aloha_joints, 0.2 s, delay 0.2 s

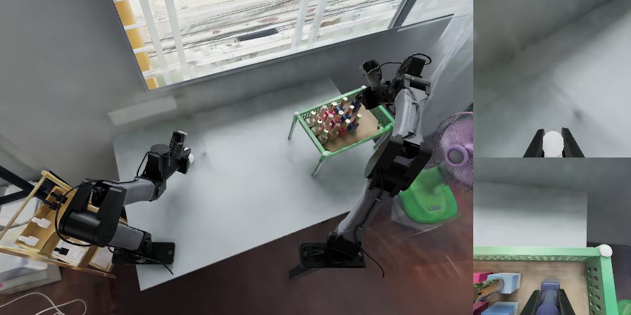R joints -22 120 117 -57 -28 -42, 505 -431 207, 59 27 -76, 44 -90 2, 17. L joints -16 84 23 32 6 3, 354 193 78, 80 -34 -49, -39 -92 -1, 17. Camera -146 -3 962, 47 1 -88, 1 -100 -1
[-0.287, 1.464, 0.399, 0.563, 0.106, 0.051, 0.19, -0.392, 2.088, 2.043, -0.990, -0.488, -0.729, 0.19]

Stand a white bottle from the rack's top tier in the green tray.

[-0.290, 1.488, 0.408, 0.564, 0.125, 0.061, 0.02, -0.381, 2.084, 2.017, -0.988, -0.506, -0.726, 0.03]
